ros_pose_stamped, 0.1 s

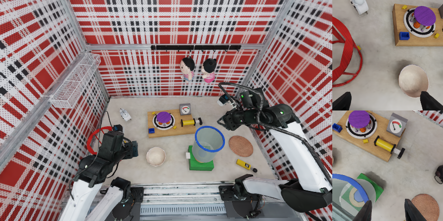R 254 -195 318, 52 30 -80, 56 -83 5, 44. L 167 268 230, 67 -11 -74, 3 -98 17, 90. Camera -140 91 837, 66 -2 -75, -2 -100 1
right_pose: {position: {x: 0.2535, y: -0.1954, z: 0.3180}, orientation: {x: -0.903, y: -0.287, z: -0.312, w: 0.069}}
right_gripper: {position: 0.0438}
left_pose: {position: {x: 0.1674, y: 0.2684, z: 0.2300}, orientation: {x: 0.930, y: 0.045, z: 0.356, w: 0.075}}
left_gripper: {position: 0.0902}

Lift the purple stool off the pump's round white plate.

right_pose: {position: {x: 0.2171, y: -0.1893, z: 0.3089}, orientation: {x: -0.904, y: -0.332, z: -0.254, w: 0.085}}
right_gripper: {position: 0.0434}
left_pose: {position: {x: 0.2053, y: 0.2406, z: 0.2453}, orientation: {x: 0.913, y: -0.031, z: 0.393, w: 0.105}}
left_gripper: {position: 0.0907}
